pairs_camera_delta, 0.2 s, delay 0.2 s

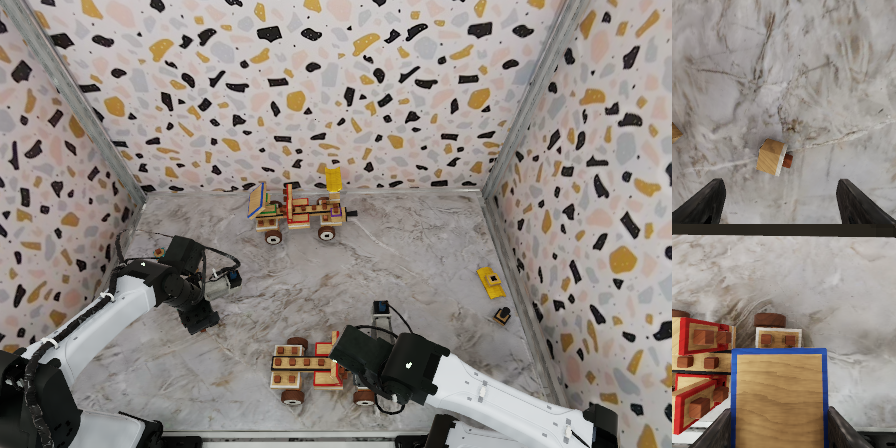R 84 270 738, -1 22 97, 100 -3 2, 63. L -304 199 878, 10 42 90, 48 77 -42, 77. Camera 907, -3 -63 -77

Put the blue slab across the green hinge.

R: position x=-6 y=+1 z=+26 rotation rx=+5.0 ry=+1.0 rz=+3.0 grip=-41 | L: position x=+0 y=+0 z=+0 rotation rx=+0.1 ry=+0.0 rz=+0.0 grip=+1
